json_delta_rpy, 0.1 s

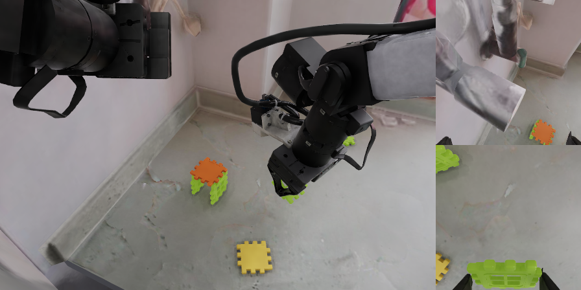R 272 -62 79, 18 14 -97, 67 -74 2, 54. L 274 170 314, 84 -1 -55, -2 -100 -1, 92. Camera -67 40 494, 71 4 -70, 4 -100 -2

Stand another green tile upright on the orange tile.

{"right": {"position": {"x": 2.6, "y": 10.0, "z": 5.0}, "rotation": {"roll": 2.5, "pitch": -2.4, "yaw": 1.2}, "grip": 0.53}}
